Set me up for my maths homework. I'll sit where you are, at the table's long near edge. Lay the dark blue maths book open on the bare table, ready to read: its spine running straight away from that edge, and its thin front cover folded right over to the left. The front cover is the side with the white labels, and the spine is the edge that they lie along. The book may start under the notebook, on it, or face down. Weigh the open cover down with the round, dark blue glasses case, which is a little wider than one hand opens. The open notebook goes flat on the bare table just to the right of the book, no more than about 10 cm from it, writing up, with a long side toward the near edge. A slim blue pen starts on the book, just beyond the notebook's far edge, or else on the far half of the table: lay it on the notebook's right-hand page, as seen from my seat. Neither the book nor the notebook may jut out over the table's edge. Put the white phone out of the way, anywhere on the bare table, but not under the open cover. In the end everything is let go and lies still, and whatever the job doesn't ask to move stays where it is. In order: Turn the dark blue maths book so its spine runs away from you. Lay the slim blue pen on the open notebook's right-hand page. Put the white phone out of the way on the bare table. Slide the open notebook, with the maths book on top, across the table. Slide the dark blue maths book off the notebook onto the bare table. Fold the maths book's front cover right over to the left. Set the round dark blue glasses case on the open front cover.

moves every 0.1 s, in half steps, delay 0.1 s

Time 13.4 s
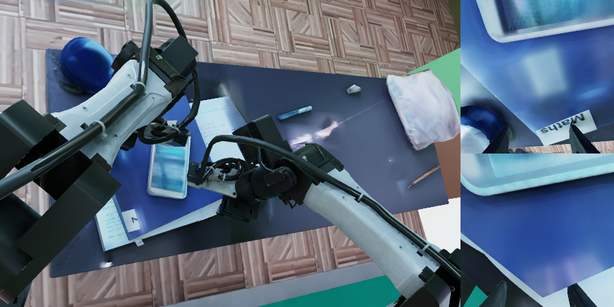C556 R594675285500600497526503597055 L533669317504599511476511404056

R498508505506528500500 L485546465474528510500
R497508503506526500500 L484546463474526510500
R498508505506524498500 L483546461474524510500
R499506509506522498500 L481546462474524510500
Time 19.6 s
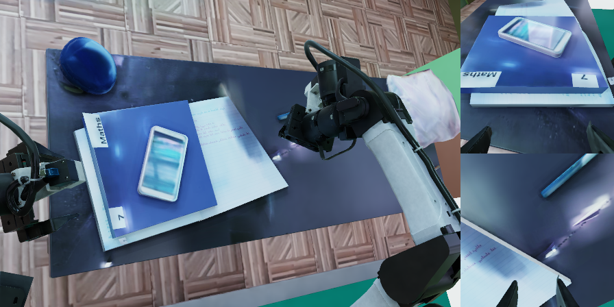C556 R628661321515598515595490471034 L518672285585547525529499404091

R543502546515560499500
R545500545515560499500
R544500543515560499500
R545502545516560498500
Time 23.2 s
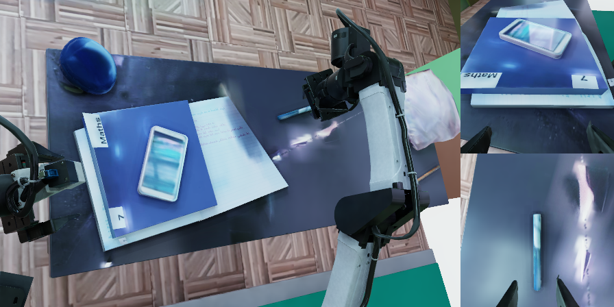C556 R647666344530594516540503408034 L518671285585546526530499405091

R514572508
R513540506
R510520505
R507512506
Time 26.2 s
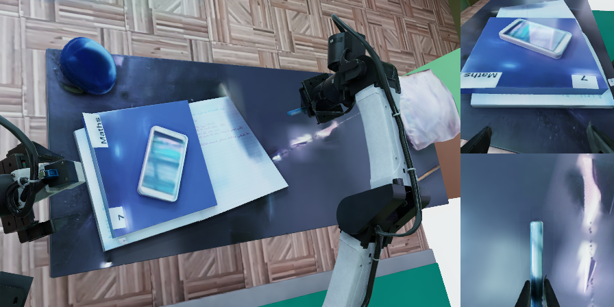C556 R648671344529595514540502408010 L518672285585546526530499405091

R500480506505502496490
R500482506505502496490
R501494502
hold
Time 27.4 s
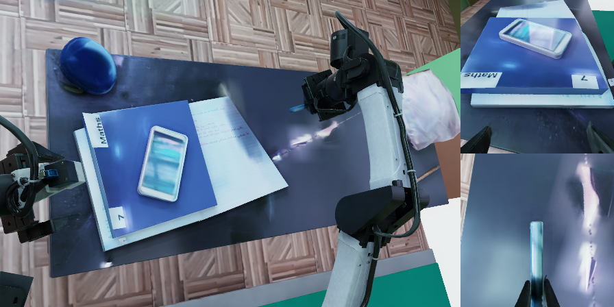C556 R648668345530594517539504408010 L518672285585546526530499405091

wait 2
R481498477
R463496454
R446488431501502502490
R455460451507504502490
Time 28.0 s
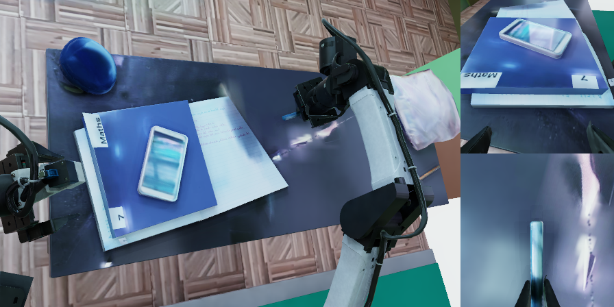C556 R645674340530594512540499408010 L518672285585546526530499405091

R458448452511506502490
R460458447509508501490
R454470430506508500490
R462472450507506502490
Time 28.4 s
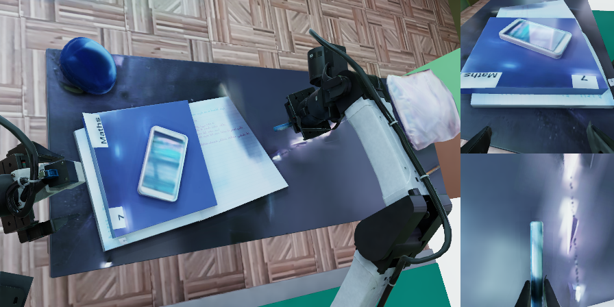C556 R637671331530594512539500408010 L518672285585546526530499405091

R463470448507506502490
R463470443507508502490
R452472431507508502490
R461472449510506503490
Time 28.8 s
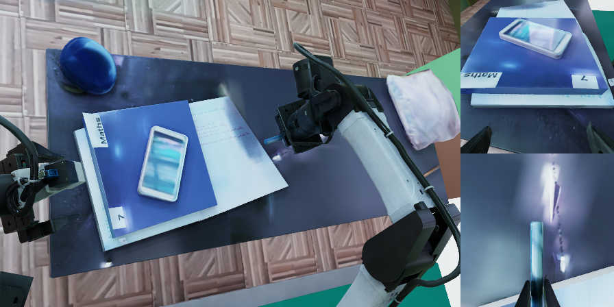C556 R629670322531594511538499407010 L518672285585546526530499405091

R461476449510508503490
R463482441507508502490
R454486430507508502490
R466484451507506502490
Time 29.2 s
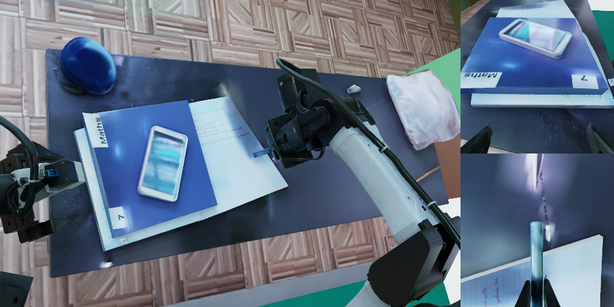C556 R621669313531594511536499407010 L518672285585546526530499405091

R473502457507506502490
R475524456507508502490
R467540442504506500490
R476524454505504502490
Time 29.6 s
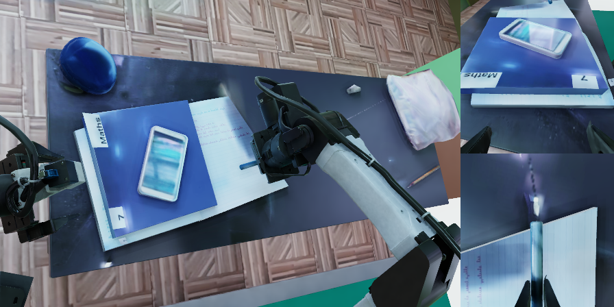C556 R615673306531594512535500406010 L518672285585546526530499405091

R492512473505504502490
R505506492508506503490
R506506493505504502490
R509508490
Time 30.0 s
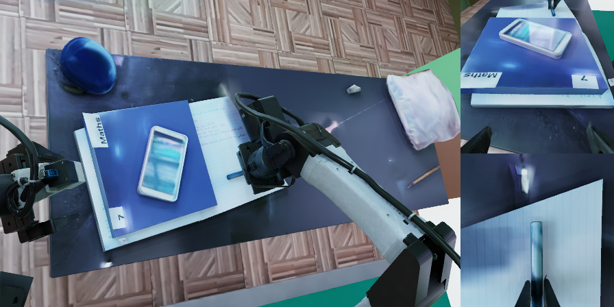C556 R612677303531594513534501406010 L518672285585546526530499405091

R509508490
R508510488
R508510486
R508508486
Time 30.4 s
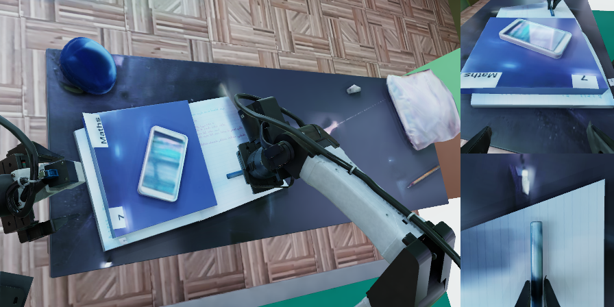C556 R612678303532594514534502406010 L518672285585546526530499405091

R508508486499500503520
R508508486499500503520
R506508487499500503515
R503508492
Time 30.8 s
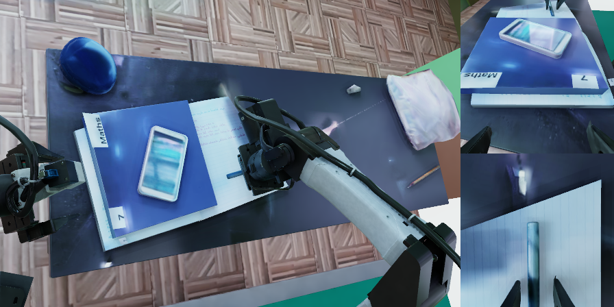C556 R612678302532594514534502406029 L518672285585546526530499405091

R503508492
R503508492
R501482491
R501458491
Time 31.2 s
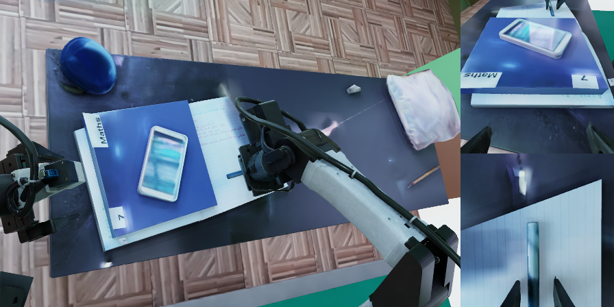C556 R612678302531594515534504406029 L518672285585546526530499405091

R498434494
R495410508504500505500
R466400517517486504540
R443400513522472500540
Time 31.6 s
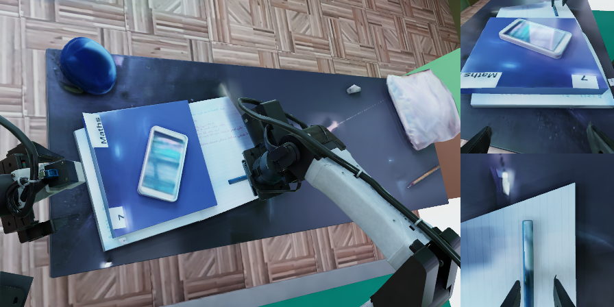C556 R613674299532594509534497406039 L518672285585546526530499405091

R449422507518472497540
R441436503518464495523
R441446501518460491512
R430448495522454490500
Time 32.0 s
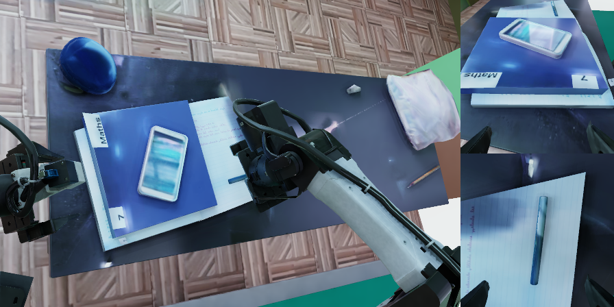C556 R604667297530594518547502412090 L518672285585546526530499405091

R426454492521450488500
R432460485520452486500
R434464485520452484500
R432464483521452483500
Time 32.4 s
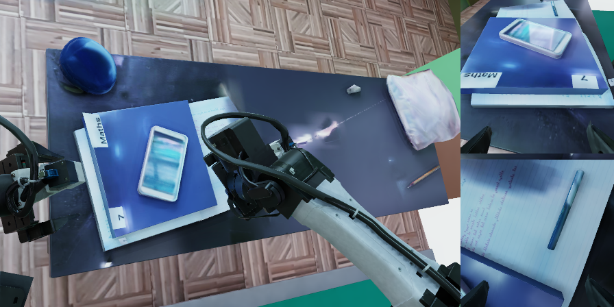C556 R591664294526591532568506427090 L518672285585546526530499405091

R430462486521450483500
R430460486522450485500
R430458486522452485500
R434458485522456485500
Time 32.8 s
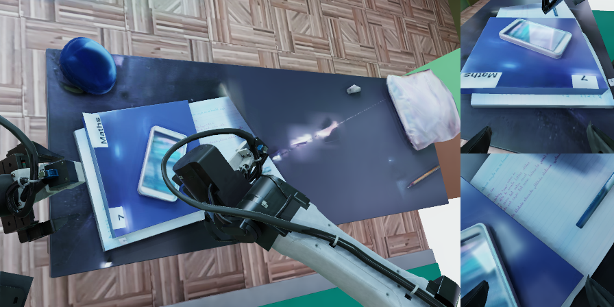C556 R578664290521587545585507447090 L518672285585546526530499405091

R442460488522460485500
R452464493521466488500
R473468497515478490500
R480468499514482491500
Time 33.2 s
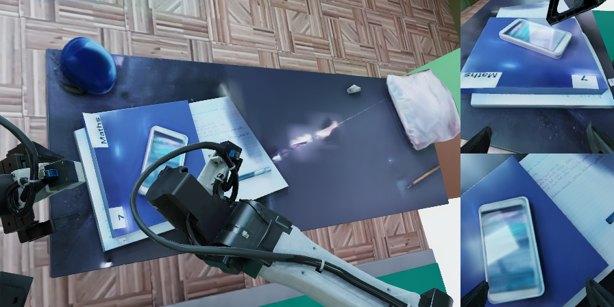C556 R567662287514582555594507466090 L518672285585546526530499405091

R478468500514484492500
R476470499514484492500
R478472498512484493500
R480474499510486494500
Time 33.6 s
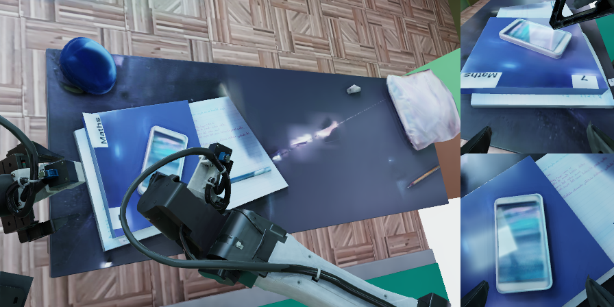C556 R564661286511580558596505474090 L518672285585546526530499405091

R483474500510488494500
R480476499510488494500
R478476500511488496500
R484476502511492496500
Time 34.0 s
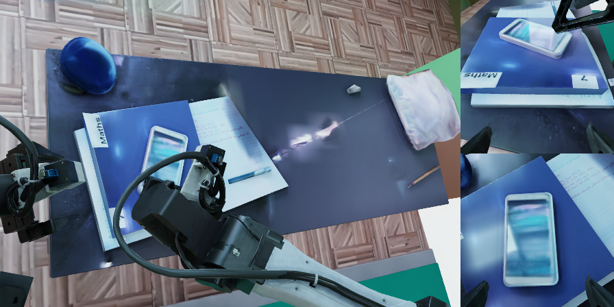C556 R561660286509579560598504480090 L518672285585546526530499405091

R491478504509494496500
R495480504509496496500
R495480504507498497500
R497482503507498497500
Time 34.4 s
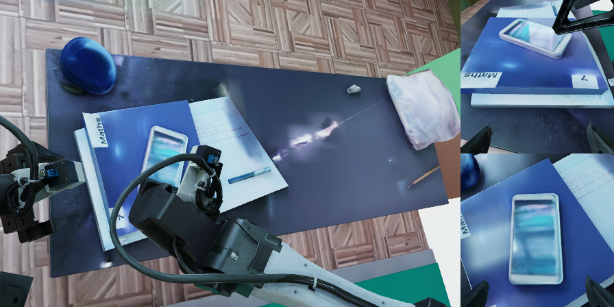C556 R560660285508578561598504482090 L518672285585546526530499405091

R497482503507498497500
R497482503506498498500
R499484503
R497486503
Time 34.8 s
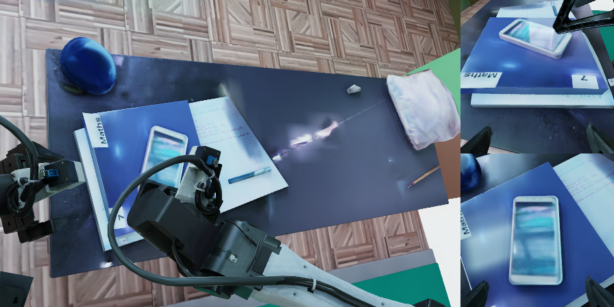C556 R560659286509577563598503483090 L518672285585546526530499405091

R496488501
R496488501
R496488501
R494488502
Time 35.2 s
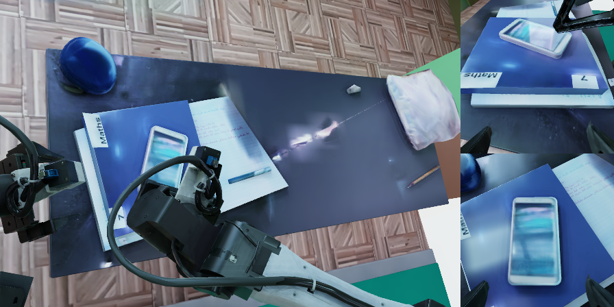C556 R560659286509577563599502483090 L518672285585546526530499405091

R496490501
R498494501
R500496500
hold
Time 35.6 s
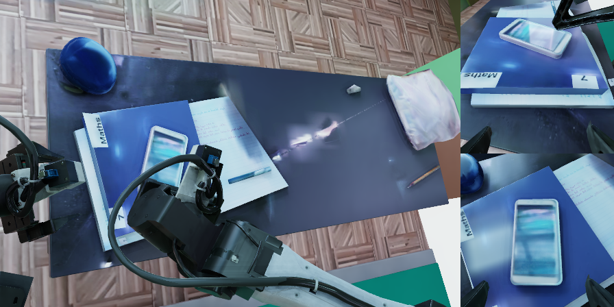C556 R560658286509576564599503483090 L518672285585546526530499405091

hold
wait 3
R502522523
R504542544
R509556550
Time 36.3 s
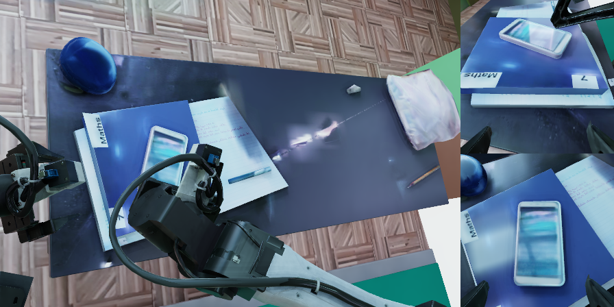C556 R558657287506575566598506484090 L518672285585546526530499405091

R523578549492500490500
R524596540489498487500
R523596527488498485500
R525596516488498485500
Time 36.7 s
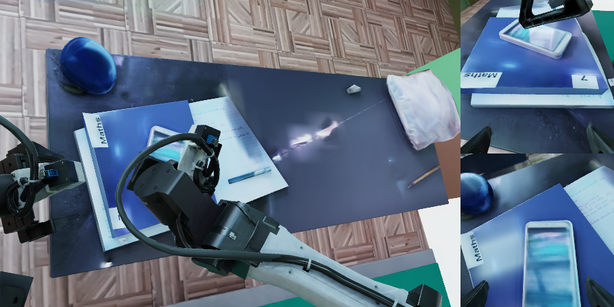C556 R558660297504573568598510483090 L518672285585546526530499405091

R524580506489498487500
R523566500487500488500
R522558496488500490500
R520554497488502492500
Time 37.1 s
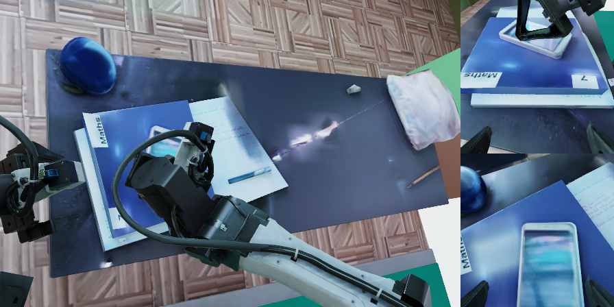C556 R558664298505573568598508484090 L518672285585546526530499405091

R520554497490502491500
R520554497490502491500
R519546495491502493469
R511528496494500496469
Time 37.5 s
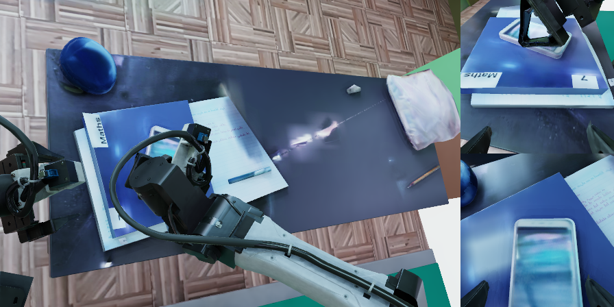C556 R560669298507575565599505484083 L518672285585546526530499405091

R502510499497500499484
R501508497497500499486
R501508497498500501486
R501508497498500501486
R502464506
R505418513
R499418515
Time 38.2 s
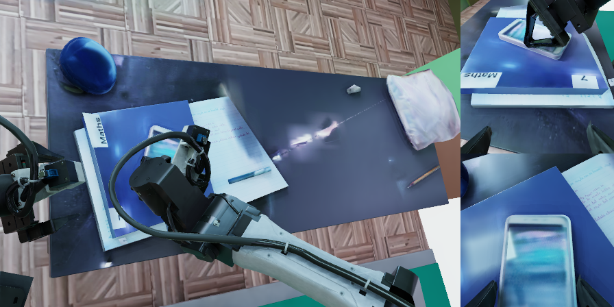C556 R562670298509577563599502483074 L518672285585546526530499405091

R491424521507500508490
R484432519512500510490
R485432516514500510490
R486432518514500510490
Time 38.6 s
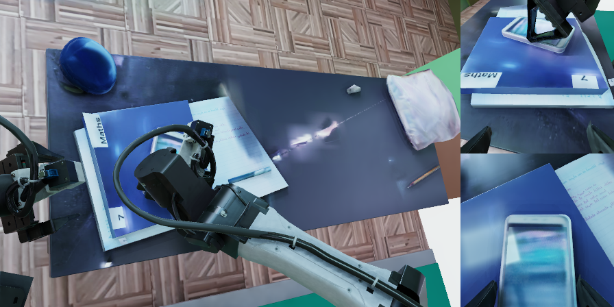C556 R563669297511580559599499484074 L518672285585546526530499405091

R487432518514500508490
R489438515514502508490
R494450513513502506490
R498470507510502503490
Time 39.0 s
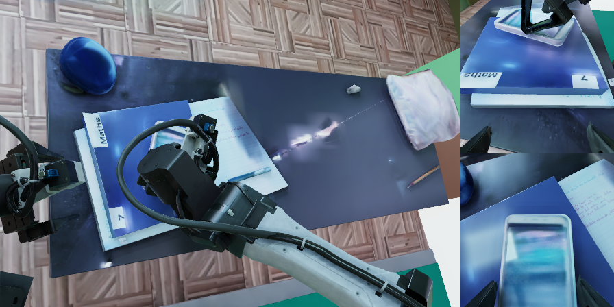C556 R561663299508578562599503484074 L518672285585546526530499405091

R501488504
hold
hold
hold
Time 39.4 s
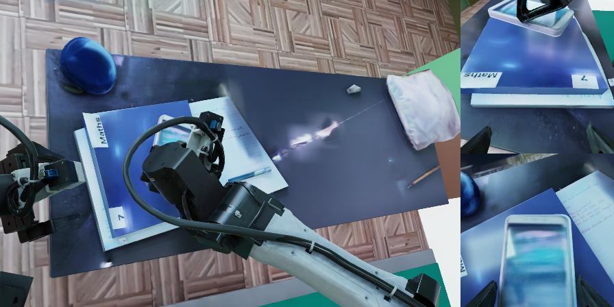C556 R562660300508576564599503483074 L518672285585546526530499405091

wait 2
R525504514500506500490
R552506529500514500490
R574508542500520500490
R587510544497522499490
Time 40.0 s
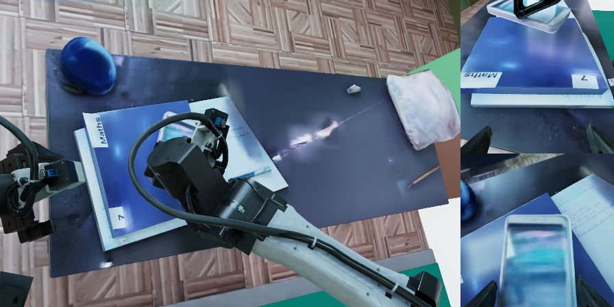C556 R565660303510576564598504480074 L518672285585546526530499405091

R590514539497522497490
R588520533497520497490
R589524530495520498490
R589526530494520496490
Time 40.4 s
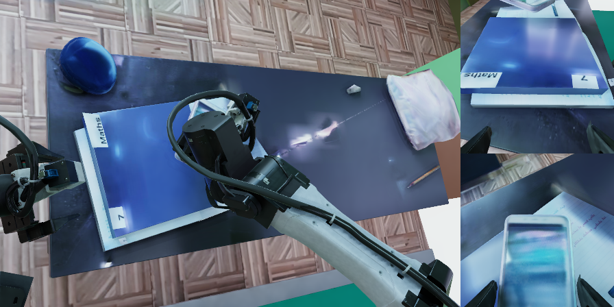C556 R578659312518575563594506467074 L518672285585546526530499405091

R589524530494520496490
R584524530495518498490
R583526532495518498490
R583528532493518498490
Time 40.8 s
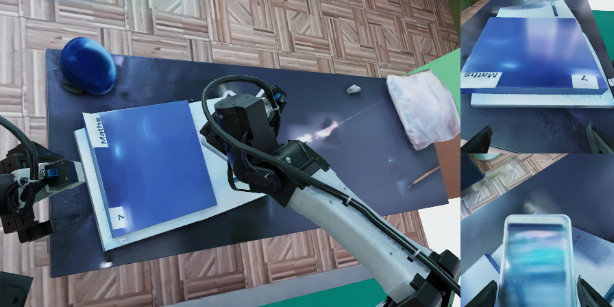C556 R591659319526575561589506455074 L518672285585546526530499405091

R581532533492518497490
R576532537493518498490
R571534541493518498490
R572536543493518498490
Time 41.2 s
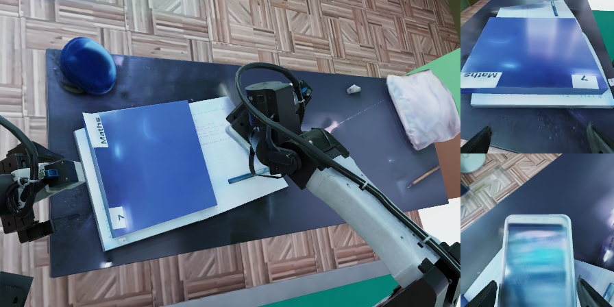C556 R605659326533575558583506445074 L518672285585546526530499405091

R574536542491518499490
R576536542491520499490
R575538540491520499490
R575540540492520501490
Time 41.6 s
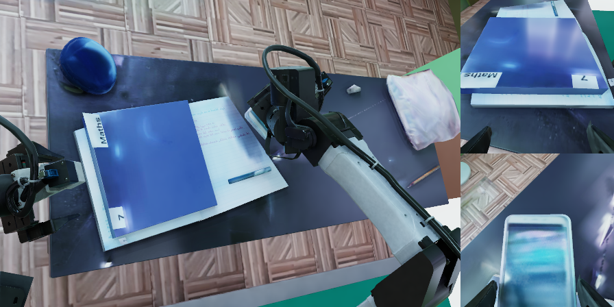C556 R618659334540574554576506435074 L518672285585546526530499405091

R576540537491520499490
R576540537492520501490 L508522503499500503500
R577538539492520501490 L515544507498500507500
R577538539492520501490 L519568499489498511500
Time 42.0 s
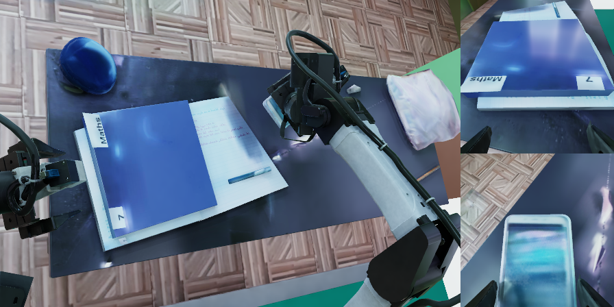C556 R631660341546574549568506427074 L519671288585545528529505404091

R577540539492522501490 L511566489482496509500
R577542539493522503490 L502552489481494507500
R571542535494520502490 L500536494487496505500
R552540523494516502490 L500526494493498503500
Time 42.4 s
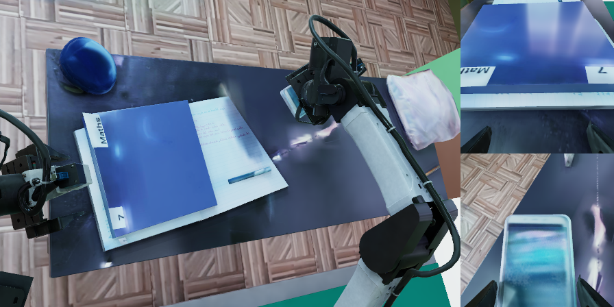C556 R643660349550575543560506420074 L521680288583549527529502404091

R541540518494514502490 L499522492493498503500
R536540516494514502490 L501518491494498502500
R536540516494514502490 L502518493
R537542512493514503490 L501518491
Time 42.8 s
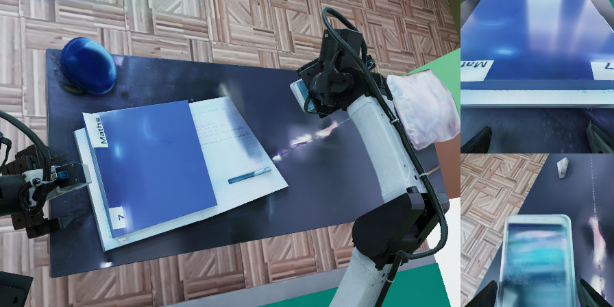C556 R650660353553575540555506417074 L521682288583549527530502405091

R533542509494512502490 L498516490494500500500
R526542507494510502490 L499514492
R523540504494508500490 L499514492
R521542505494508500490 L500514489
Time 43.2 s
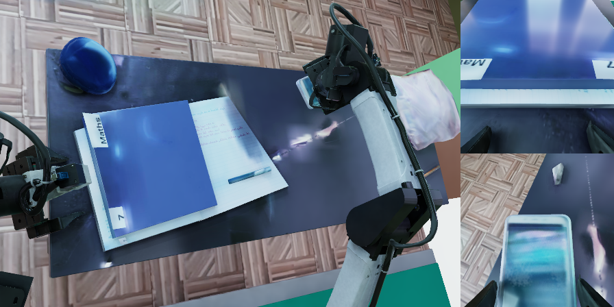C556 R654660356554575538551506414074 L521682288583549527530501405091

R523542504492508501490 L498516490494500502500
R523544504492510501490 L498516490493500505500
R520544501494508502490 L496516491493498505500
R514544497494506502490 L496516491493498505500
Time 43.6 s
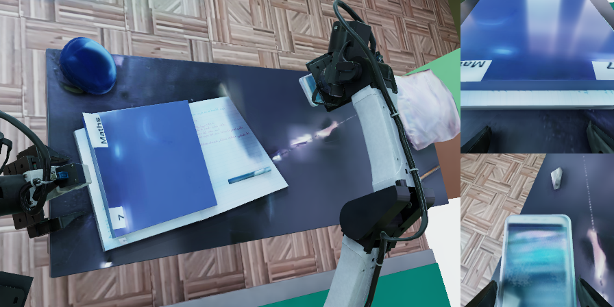C556 R656660357555575537550506413074 L522682288583548527530501404091

R509542495494506502490 L496516491493498505500
R507544495493504503490 L496516491495498504500
R507542495494504502490 L496516491495498504500
R507542495494504502490 L496514491493498505500
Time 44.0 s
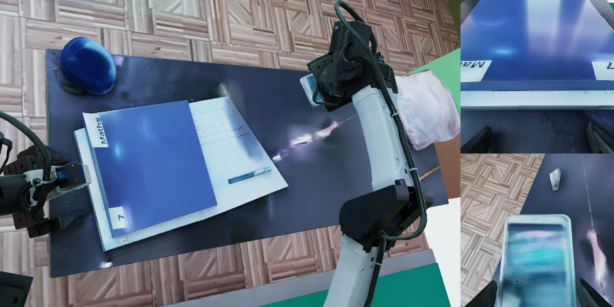C556 R657660357555575536549506413074 L522682288584548526529501404091

R507540495494504500490 L496514491493498505500
R503538492492502501490 L497512493495498504500
R502528493494502500490 L497512493495498504500
R500512496 L497512493495498504500
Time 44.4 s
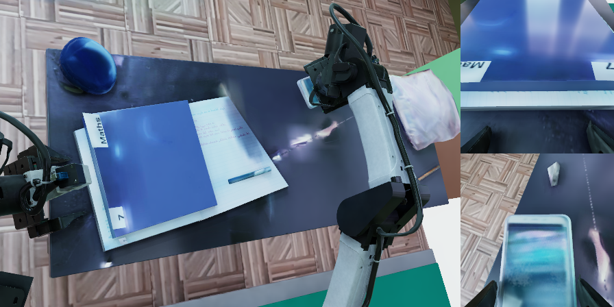C556 R658665357556576534547505412074 L522682288584548526529501404091

R499502496 L495512493495498504500
R499502496 L495512493495498504500
L495512493495498504500
L495512493495498504500
L495512493495498504500
L495512493
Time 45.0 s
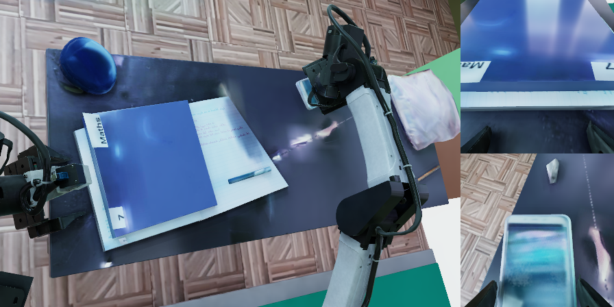C556 R658665357556576533547505412074 L522682288584548526529501404091

L495512493
L495512493
L495512493
L510510498
L522508502
L532508511495498504500
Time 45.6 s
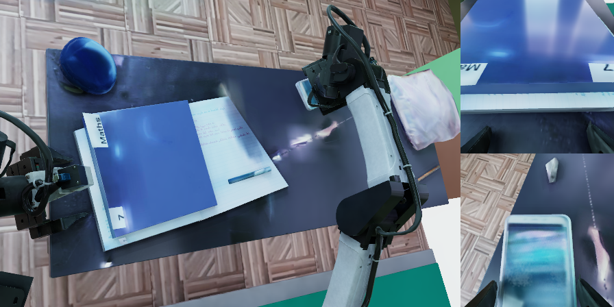C556 R658666357556576533547504412074 L524682287584547525527501404091

L533510519494496502500
L538512533494498502500
L548508542496502500500
L559508553497506499500
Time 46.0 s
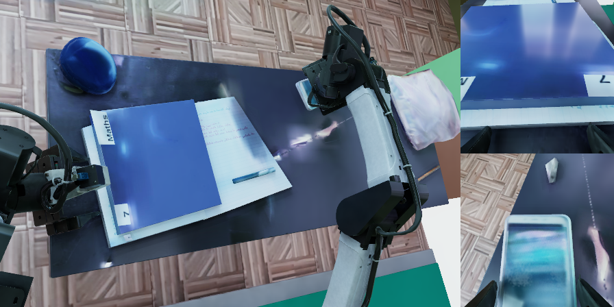C556 R658666357556576533547504412074 L531682289586546522524503403091

L564508555497508499500
L500500500500500500500
L500500500500500500500
L479500489
